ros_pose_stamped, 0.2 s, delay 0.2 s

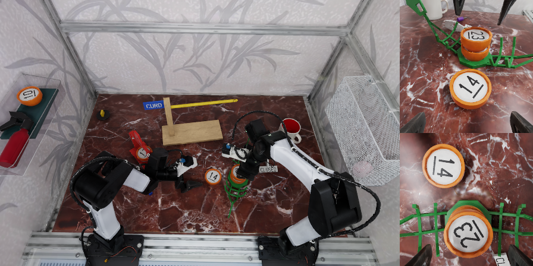R 273 -155 107, 10 29 -95, 95 -31 0, 83. L 261 18 63, 17 -91 -37, -98 -19 2, 87. Camera -146 6 945, 57 0 -82, 2 -100 1
right_pose: {position: {x: 0.2727, y: -0.1546, z: 0.1068}, orientation: {x: -0.800, y: -0.580, z: -0.128, w: 0.090}}
right_gripper: {position: 0.0827}
left_pose: {position: {x: 0.2608, y: 0.0183, z: 0.0627}, orientation: {x: 0.642, y: -0.521, z: 0.429, w: 0.364}}
left_gripper: {position: 0.0874}

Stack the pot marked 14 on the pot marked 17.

right_pose: {position: {x: 0.2727, y: -0.1547, z: 0.1068}, orientation: {x: -0.800, y: -0.579, z: -0.128, w: 0.090}}
right_gripper: {position: 0.0836}
left_pose: {position: {x: 0.2595, y: 0.0132, z: 0.0630}, orientation: {x: 0.618, y: -0.537, z: 0.433, w: 0.376}}
left_gripper: {position: 0.0885}
